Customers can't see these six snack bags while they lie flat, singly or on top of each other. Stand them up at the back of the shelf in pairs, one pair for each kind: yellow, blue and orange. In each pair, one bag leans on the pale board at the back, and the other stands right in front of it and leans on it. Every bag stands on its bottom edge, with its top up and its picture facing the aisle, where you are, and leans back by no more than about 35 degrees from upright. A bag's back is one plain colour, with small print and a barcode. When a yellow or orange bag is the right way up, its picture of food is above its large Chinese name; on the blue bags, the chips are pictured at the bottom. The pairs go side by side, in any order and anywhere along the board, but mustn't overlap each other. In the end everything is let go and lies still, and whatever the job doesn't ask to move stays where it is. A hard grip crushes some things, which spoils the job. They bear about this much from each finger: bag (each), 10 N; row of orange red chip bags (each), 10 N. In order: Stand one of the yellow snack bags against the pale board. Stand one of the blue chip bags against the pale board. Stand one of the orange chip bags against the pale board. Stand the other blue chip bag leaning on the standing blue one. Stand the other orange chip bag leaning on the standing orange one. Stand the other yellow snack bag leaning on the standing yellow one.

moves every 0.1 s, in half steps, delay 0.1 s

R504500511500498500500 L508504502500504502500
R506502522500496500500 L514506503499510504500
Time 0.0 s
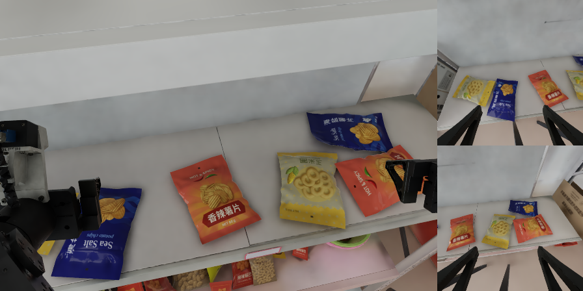C550 R578599321491556583600502510094 L443597309490555583599502511093

R515504550502490498500 L529514506496520507500
R524502574505486497500 L541522508496528511500
R524500572507488497500 L537520507495526513500
R525496578511486496500 L533518507497526516500
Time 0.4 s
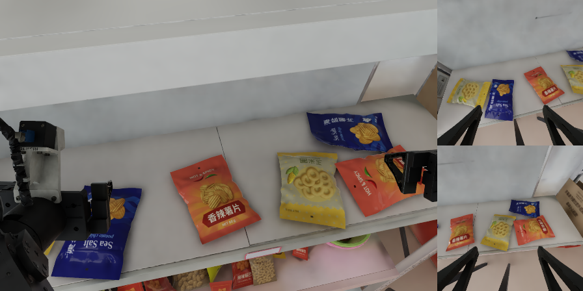C550 R581601328487558581599504513094 L448599310498556583600503500093

R521492582515484495500 L531516506499526516500
R518488583515482495500 L533520509501528516500
R519490589515482495500 L535520509500530518494
R521486592515482495500 L537518509502532519494
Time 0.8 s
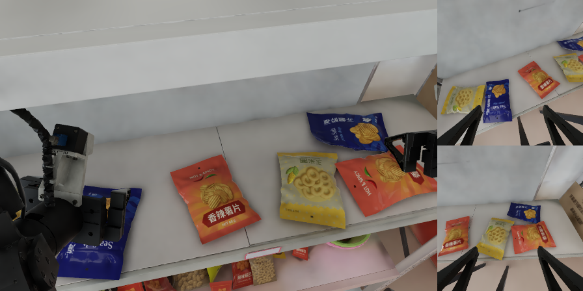C550 R585603339482558580598505518094 L454602311507558581598509485092

R517476587520484494500 L535516509502530519500
R510464561520486492500 L539520510502534519500
R501458535520490492500 L546522513504538521500
R497460518518492493500 L552526514504544523500
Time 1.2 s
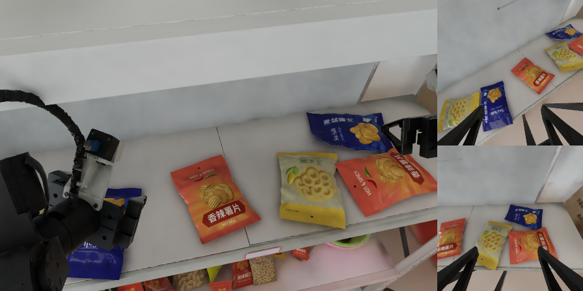C550 R589606350478558579597504523094 L463606313520560578592516464088

R493466513515494495500 L554528517506544524500
R492470511513494496500 L553528519507544526494
R492472509513494496500 L555530521507544526495
R495474507511494498500 L557530523509542524495
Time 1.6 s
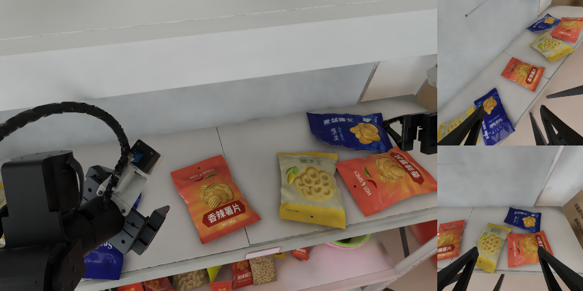C550 R589605351478556580597503525094 L472610313532562572579525444084

R497480504509496498500 L556530525511542525500
R498486502 L560532526513542525500
R500496500 L562530527515542525500
L568532528517542526495
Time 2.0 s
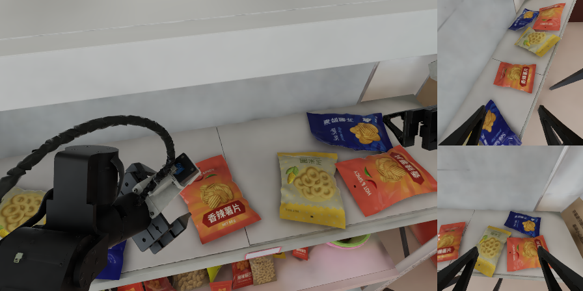C550 R588602352477552582596501527094 L483616315542564564560534427081

L570532528520540524495
L572532528520540524495
L573532531522538525500
L552520527519526518500
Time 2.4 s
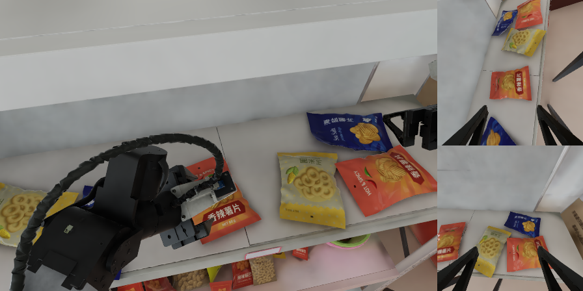C550 R588601352477552582596500527094 L495622318548567557536544418075

L554520527521526516500
L558524526521526516500
L557518521522524514500
L563524523521526516494
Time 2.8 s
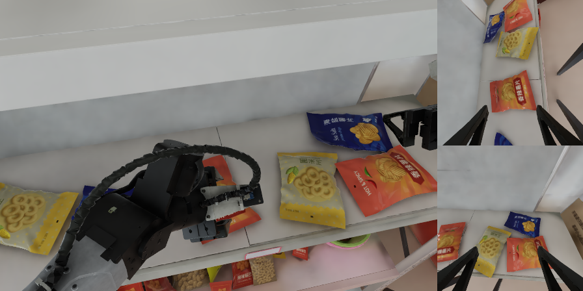C550 R588601352477552582596500527094 L506628321551569552516552416074

L564526525523524517494
L562526525521524516500
L566528525521524516500
L570528528523522517500
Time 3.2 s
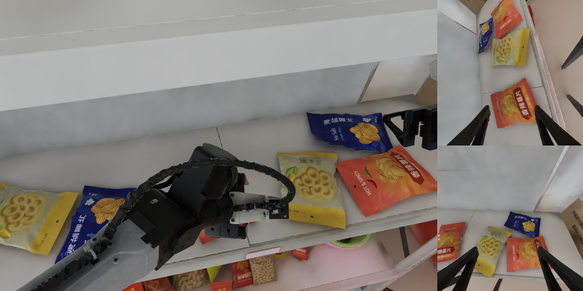C550 R588601352477552582596500527094 L515633323551570550501558418069

L572524527524522515500
L576520527526522513492
L579512532528522512492
L587508536530522512500
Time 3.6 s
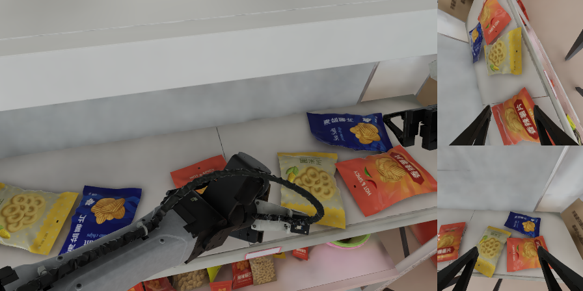C550 R588601352477552582596500527094 L525642324550572548484562423063

L591508536530522512500
L591508536530520512500
L585508533530518512500
L566502529525514507500
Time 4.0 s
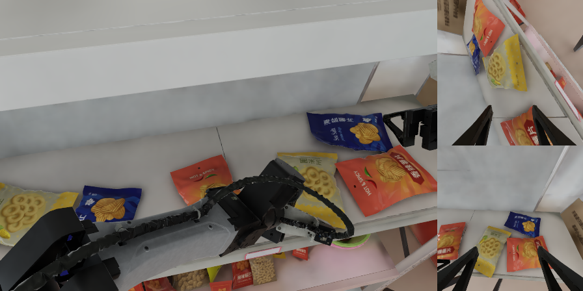C550 R588601352477552582596500527094 L538647328549572549470567433061

L556500525521510506493
L548498524519508506493
L551498520517508505500
L544502517515508505500
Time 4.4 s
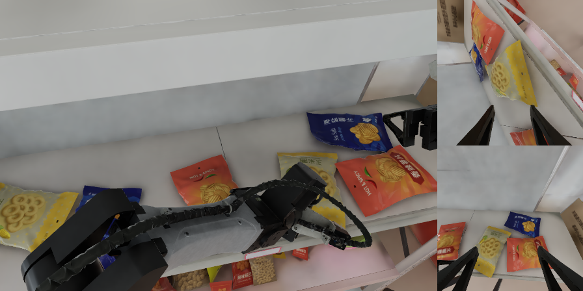C550 R588601352477552582596500527094 L547650330549570552461571441055

L536502515513506505500
L530500514512504502500
L528498512510504502500
L529498510510504502500
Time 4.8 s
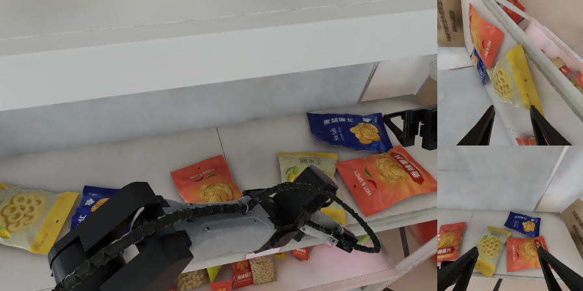C550 R588601352477552582596500527094 L550652331548569554458572445055

L529498510508504502500
L529500510508504502500
L521498508506504501500
L517496507506502501500
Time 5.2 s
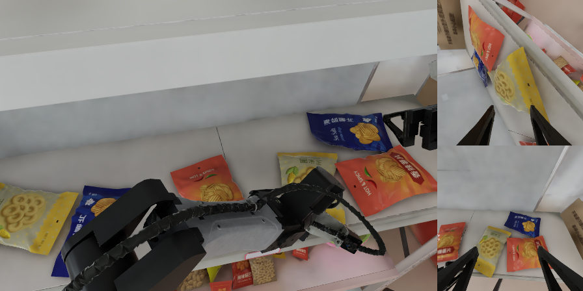C550 R588601352477552582596500527094 L553653332548569554456573447055

L513494505
L513494505
L511498504
L509498504
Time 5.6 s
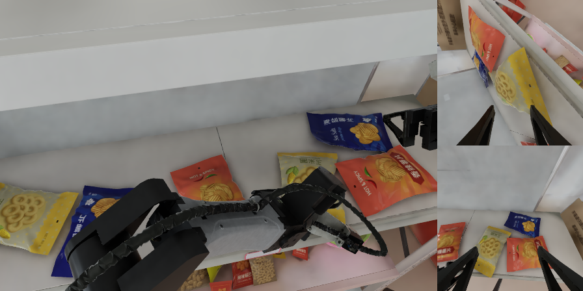C550 R588601352477552582596500527094 L554652333548568555455573448055

L509498504
L506496501
L504496501
hold
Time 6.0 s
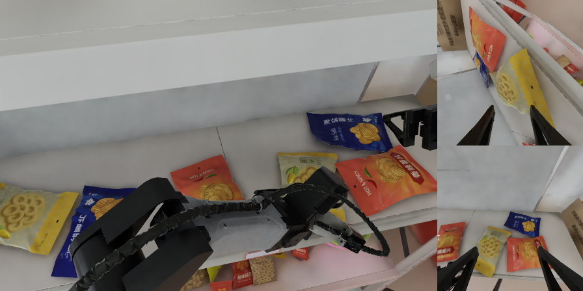C550 R588601352477552582596500527094 L555652333548568556455574449055

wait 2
L498504498503502496500
L497508495505502493500
L492520488513502488500
L485534481517502485500
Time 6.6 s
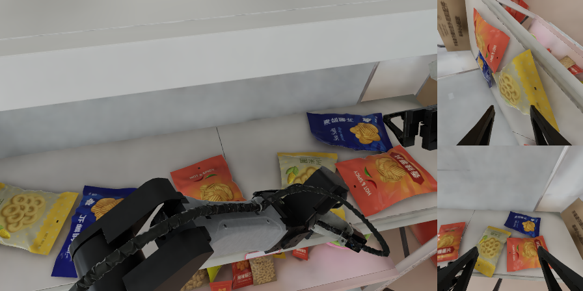C550 R588601352477552582596500527094 L555653333550565557457576452055

L486532479524502480500
L491518484528502473500
L496508491531500469500
L497508493531500469500
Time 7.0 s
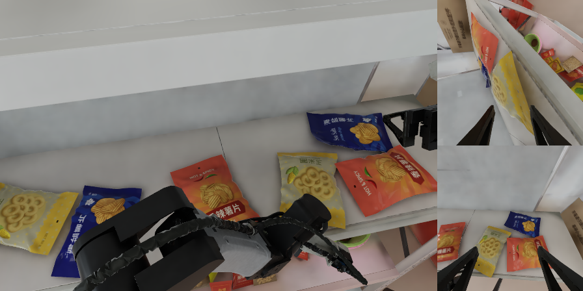C550 R588602352477552582596500527094 L552660329555557561461582459055

L499508494528500471500
L499506496524500472500
L500502500519498477500
L498502502514498482500
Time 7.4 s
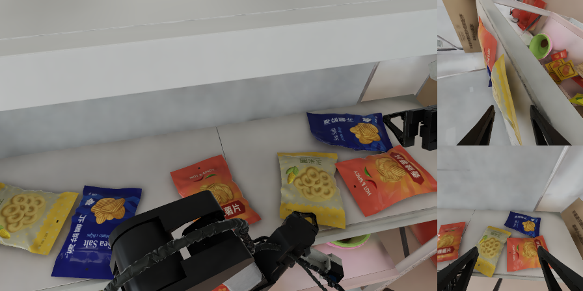C550 R588602352477552582596501527094 L552665327561543567470590469055

L494510499508498489500
L491510496503500495500
L489516494
L487524493
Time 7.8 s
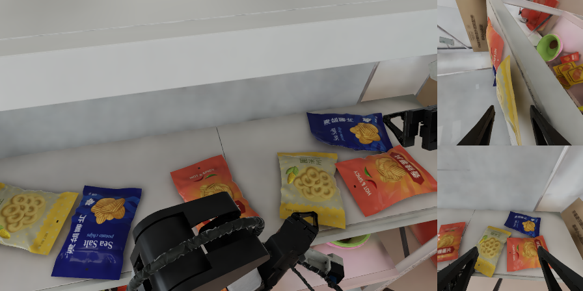C550 R588602352477552582596501527094 L553665328563535569476593474055

L487530493
L485534493
L484536491496500507500
L482536490494500509500
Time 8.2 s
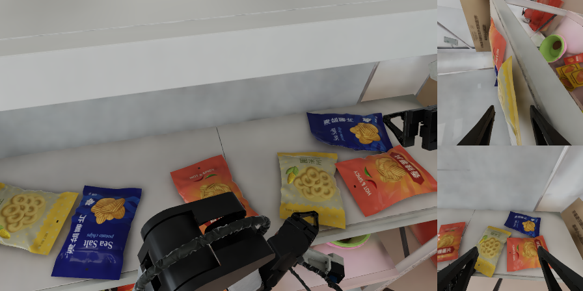C550 R588602352477552582596501527094 L554665329564532570480595476055

L482536490494500511500
L480536490494500511500
L480536488492500511500
L480536488492500511500
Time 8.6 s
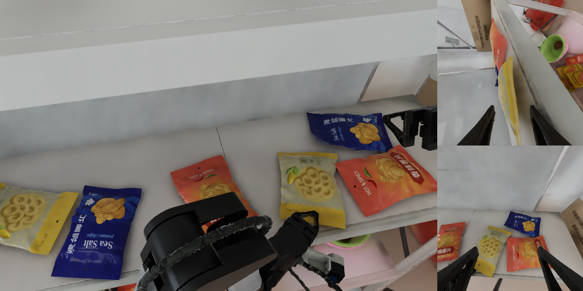C550 R588602352477552582596501527094 L554665329564531570480595476055

L482536488492500511500
L484536491492500511500
L485534491492500511500
L485534491492500511500
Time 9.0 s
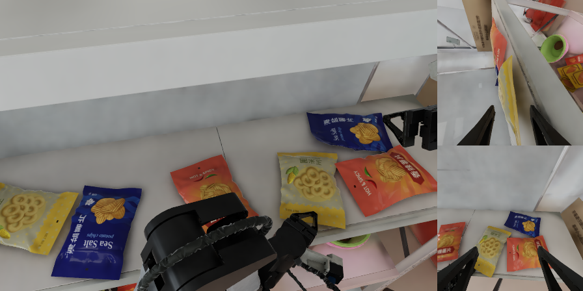C550 R588602352477552582596501527094 L553665328565530570481595477054

L487532493494500511500
L489532494494500511500
L489530494494500511500
L489530494494500511500
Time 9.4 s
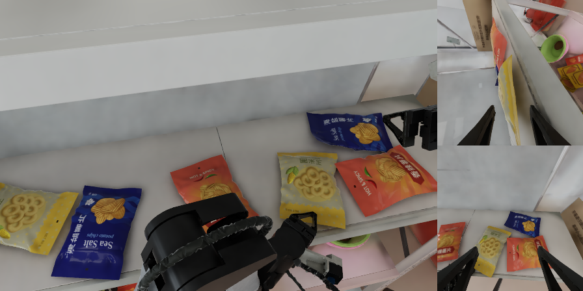C550 R588602352477552582596501527094 L553665328565530570481595477054

L489530494494500511500
L489530494494500511500
L489530494494500511500
L489530494494500511500
L489530494494500511500
L489530494494500511500
L489530494494500511500
L489530496494500511500
L489524502494500511500
L490520508494500511500
L494520511494500511500
L495520513494500511500
L497520526494500511500
L499522538494500511500
L499522549494500511500
L499522555496500509500
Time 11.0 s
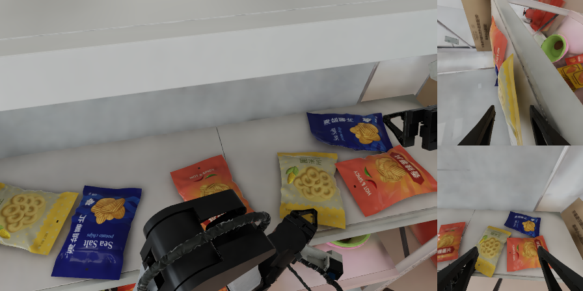C550 R588602352477552582596501527094 L554665331565531570480595476054

L496512542496500509500
L495502527496500509500
L493492515496500509487
L491480515498500510486
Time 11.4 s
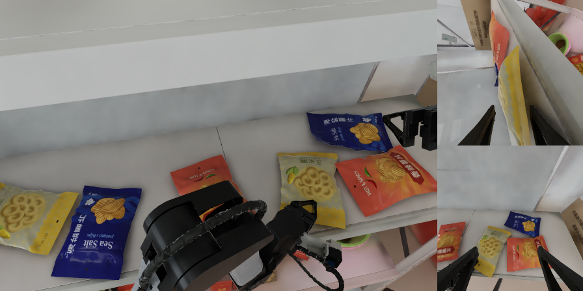C550 R588602352477552582596501527094 L555666336564534569478594474048

L493470515499498506462
L497456518504498501469
L504442519507498493484
L508438520510500492500
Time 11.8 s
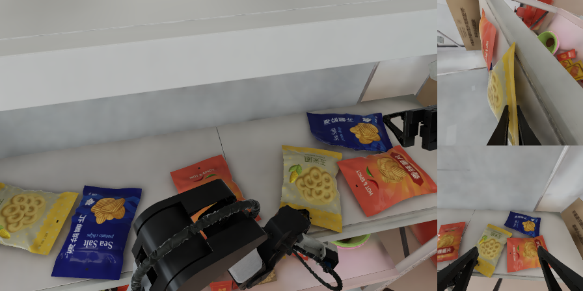C550 R588602352477552582596501527094 L552668335562542567472591469012

L510438522510500490500
L512436523513500488500
L512436523513500488500
L512436523513498486500
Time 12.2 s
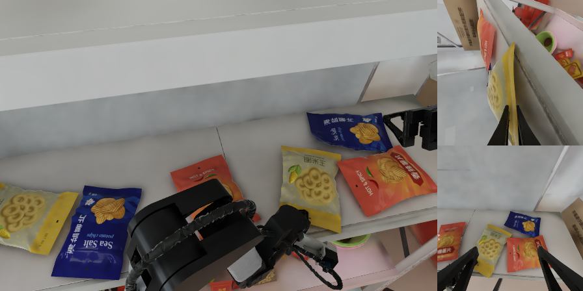C550 R588602352477552582596501527094 L552668335561543566471590468012

L514436523513498486500
L514438523513498486500
L514436523513498486500
L512440523513500486500
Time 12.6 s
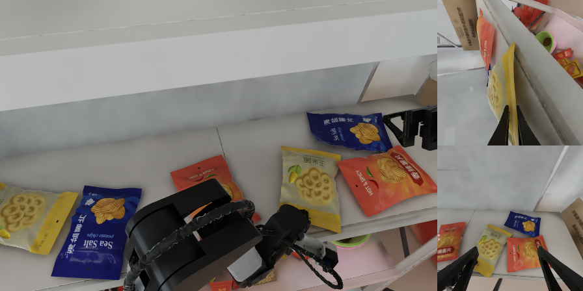C550 R588602352477552582596501527094 L552668335561544566470590468012

L514444521513500486500
L515448517513500486500
L520452514511500486500
L518456510511500486500
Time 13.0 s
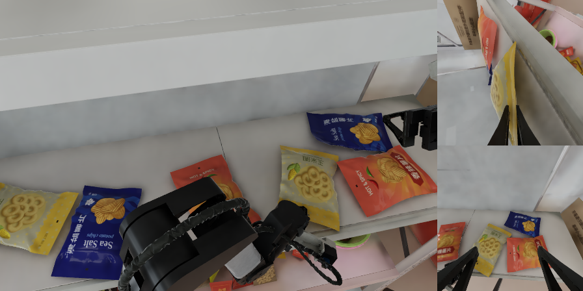C550 R588602352477552582596501527094 L552665336561543567470590469011

L515466507509500487500
L509476504506500491500
L506484501503500495500
L504490501
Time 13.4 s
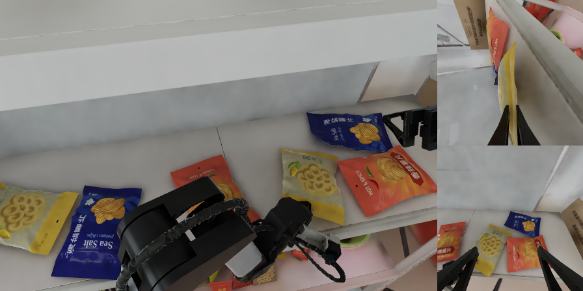C550 R588602352477552582596501527094 L553662337562538568474592472011

L504492499
L502496500
L502498498
hold
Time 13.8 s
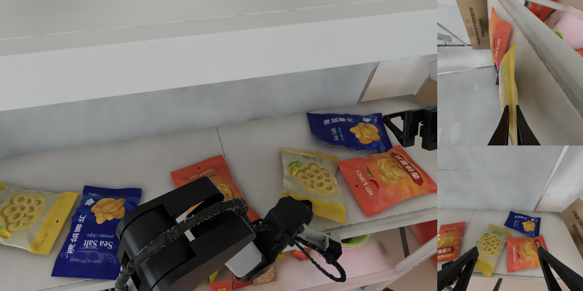C550 R588602352477552582596501527094 L553661338563537568475593473011

hold
hold
L500500502500500500506
L500500502500500500506
hold
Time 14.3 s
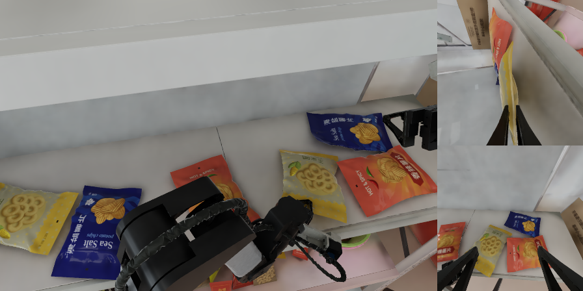C550 R588602352477552582596501527094 L553661338563537568475593473015

hold
hold
hold
L500500498500500500492
L500502498500500500492
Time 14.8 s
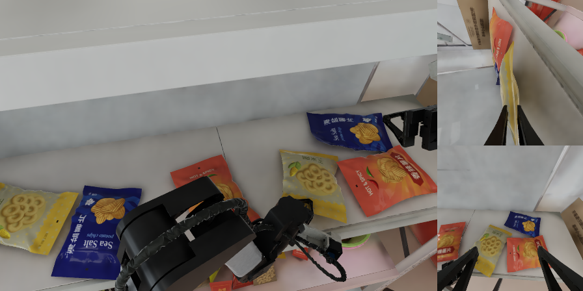C550 R588602352477552582596501527094 L553661338563537568475593473015

hold
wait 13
L498488500
L500474500
L500434502
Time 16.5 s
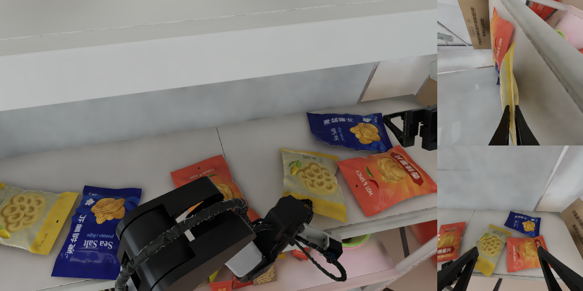C550 R588602352477552582596501527094 L553660338563537569475593473010

L499400504
L499378506
L495380505496498501500
L481408504489492502500
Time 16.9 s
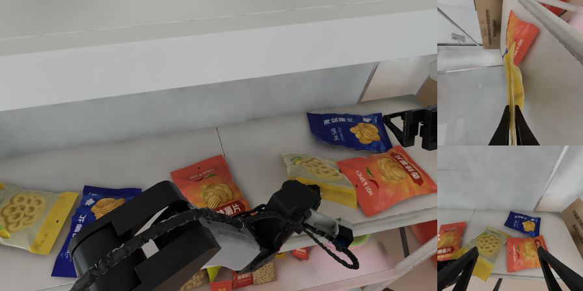C550 R588602352477552582596501527094 L554639339564531570480595476010

L468430506484486501500
L451446509481478494500
L440450515478472487500
L429458517478464479500
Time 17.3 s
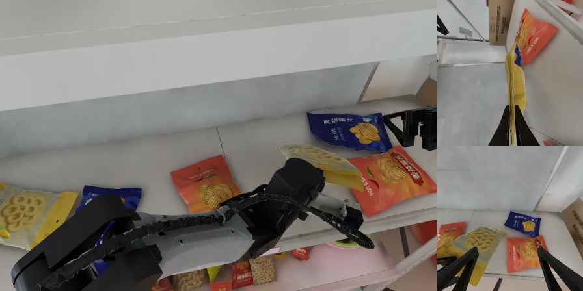C550 R588602352477552582596501527094 L551629339561534572484594469010

L427464518476460475500
L425468518477458471500
L421474517477456471500
L417476516478456469500
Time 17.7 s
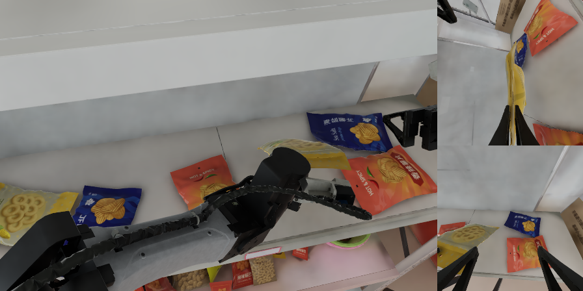C550 R588602352477552582596501527094 L541622341552534579503591459010

L416482514476456469500
L416488512476456469500
L416492512475456471500
L418496510477456471500
